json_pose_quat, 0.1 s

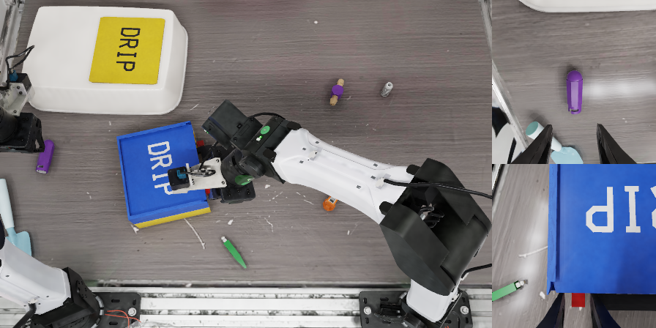R 215 67 72, -10 49 -87, 97 23 1, 26. L 300 428 86, 0 0 -100, -6 -100 0, 48. Camera -8 -7 851, 33 1 -94, 0 -100 -2
{"right": {"position": [0.215, 0.067, 0.072], "rotation": [0.199, -0.598, -0.759, -0.166], "gripper": 0.026}, "left": {"position": [0.300, 0.428, 0.086], "rotation": [0.000, 0.999, -0.032, 0.002], "gripper": 0.048}}

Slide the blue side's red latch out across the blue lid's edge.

{"right": {"gripper": 0.000}}
